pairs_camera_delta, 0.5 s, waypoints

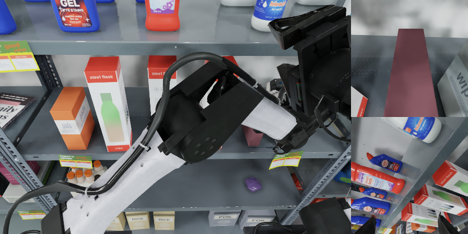R 151 -97 314, -22 -56 80, 44 68 60, 69. L 263 -14 674, -2 -32 95, 100 -2 2, 30. Camera 200, 2 -73 -68

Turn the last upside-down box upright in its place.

R: grip=+1 | L: position x=-2 y=+9 z=+7 rotation rx=-0.9 ry=-0.7 rz=+0.6 grip=+39
